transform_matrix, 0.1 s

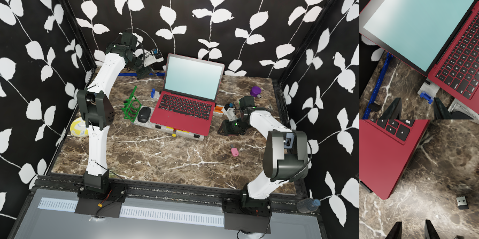R 306 -199 76, 14 47 -87, 30 -86 -42, 26. L 532 157 210, 39 -52 -76, -89 -42 -18, 36. Camera -175 -28 909, 54 4 -84, 9 -100 2
right matrix: 0.943 0.303 0.136 0.306 0.207 -0.857 0.472 -0.199 0.260 -0.417 -0.871 0.076; gripper: 0.026
left matrix: 0.222 -0.892 0.393 0.532 -0.745 -0.416 -0.522 0.157 0.629 -0.177 -0.757 0.210; gripper: 0.036

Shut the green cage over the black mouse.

right matrix: 0.885 0.430 0.177 0.318 0.336 -0.854 0.396 -0.214 0.321 -0.291 -0.901 0.081; gripper: 0.027
left matrix: 0.142 -0.956 0.255 0.507 -0.822 -0.257 -0.508 0.185 0.552 -0.138 -0.822 0.189
